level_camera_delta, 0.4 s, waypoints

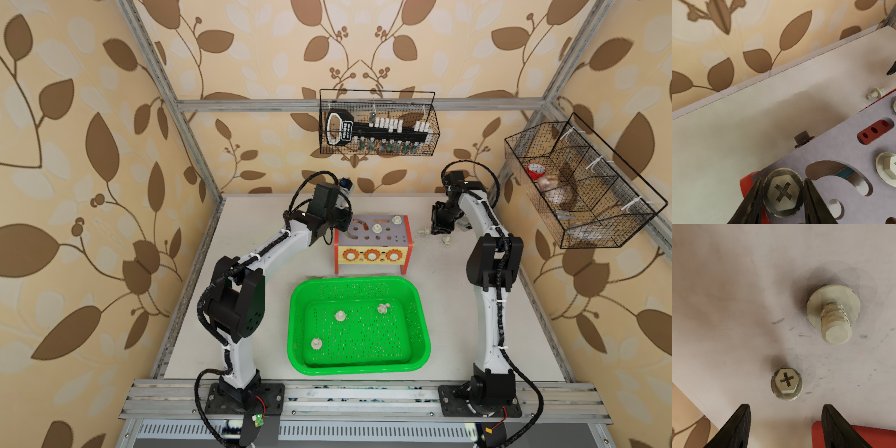R 352 815 651, -13 97 23, -19 20 -96, 51. L 21 674 599, 41 59 69, 86 1 -52, 30. Camera 875, -1 77 63, 100 1 0

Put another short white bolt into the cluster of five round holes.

R495528504500498499501 L501499499502500499470
